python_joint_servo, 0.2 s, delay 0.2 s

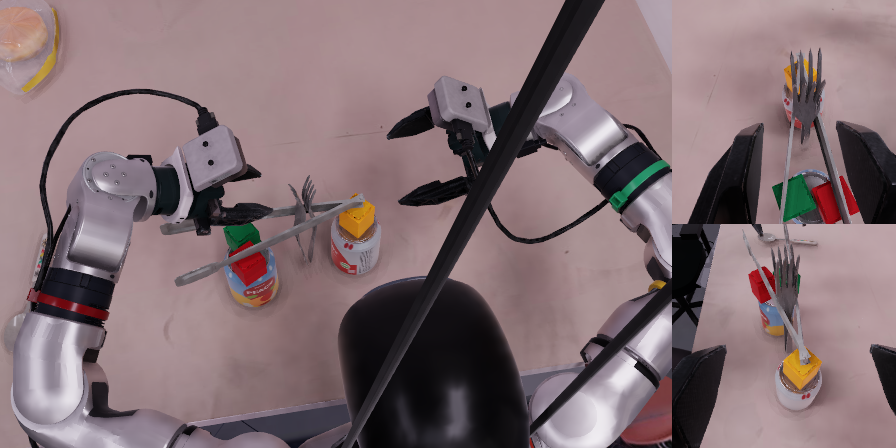R joints -105 -73 88 14 80 13 67, 322 -70 236, 9 88 -47, 100 -10 1, 83. L joints -81 74 -51 9 -55 25 -69, 327 92 226, 17 -81 -56, -99 -12 -12, 42. Camera -105 94 906, 48 -10 -87, -20 -98 0
right.servo_j([-1.826, -1.277, 1.537, 0.247, 1.404, 0.230, 1.174])
right.gripper.move(0.083)
left.servo_j([-1.411, 1.294, -0.888, 0.157, -0.963, 0.435, -1.204])
left.gripper.move(0.042)

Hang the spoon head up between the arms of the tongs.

right.gripper.move(0.084)
left.servo_j([-1.570, 1.325, -0.969, 0.055, -0.706, 0.483, -1.269])
left.gripper.move(0.043)
